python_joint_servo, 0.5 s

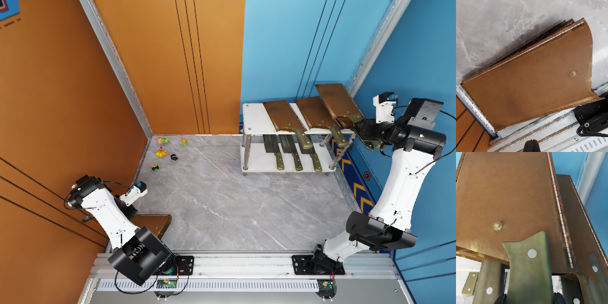R joints -29 91 126 -69 -25 -15, 368 -425 431, 85 1 -52, 0 -100 -2, 35. L joints 50 72 73 -89 9 83, 141 433 183, 14 -7 -99, -54 -84 -2, 0. Camera -136 53 891, 64 1 -77, 0 -100 -1
right.servo_j([-0.497, 1.587, 2.192, -1.211, -0.430, -0.270])
right.gripper.move(0.035)
left.servo_j([0.876, 1.252, 1.265, -1.548, 0.153, 1.440])
left.gripper.move(0.000)

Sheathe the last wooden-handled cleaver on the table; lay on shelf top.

right.servo_j([-0.484, 1.634, 2.114, -1.293, -0.392, -0.339])
right.gripper.move(0.000)
